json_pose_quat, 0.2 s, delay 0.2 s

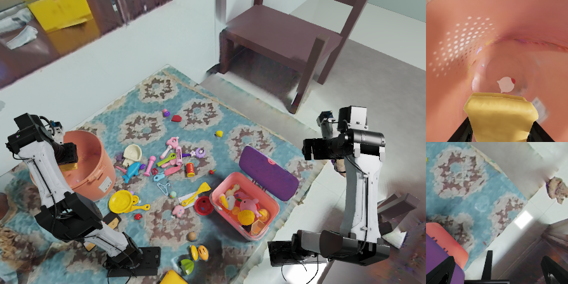R 273 -358 310, 45 -1 -89, 0 -100 1, 95. L 301 527 255, 26 19 -94, 24 -96 -13, 56. Camera -113 4 979, 54 -1 -84, -3 -100 -1
{"right": {"position": [0.273, -0.358, 0.310], "rotation": [0.004, 0.973, 0.001, 0.229], "gripper": 0.095}, "left": {"position": [0.301, 0.527, 0.255], "rotation": [0.082, -0.980, -0.112, -0.145], "gripper": 0.056}}

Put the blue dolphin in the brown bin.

{"left": {"position": [0.319, 0.501, 0.294], "rotation": [0.117, -0.975, -0.061, -0.176], "gripper": 0.077}}
